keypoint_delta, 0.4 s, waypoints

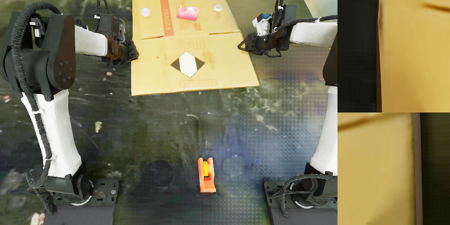R 335 574 617, -38 75 54, 92 38 12, 41. L -142 574 565, 27 75 60, 92 -38 6, 41. Camera 596, 1 89 46, 100 -2 0

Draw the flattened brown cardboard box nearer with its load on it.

R480500493491498489480499492 L525496496516494489526497498
